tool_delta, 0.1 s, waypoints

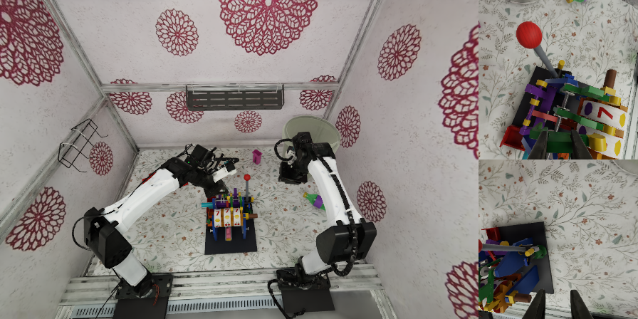R 183 630 436, -25 94 24, 96 27 -6, 24. L -56 649 402, 60 79 13, 36 -12 -92, 20. Camera 884, 0 76 65, 100 0 0

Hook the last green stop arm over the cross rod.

R483542495485508491501 L493504500499498499480
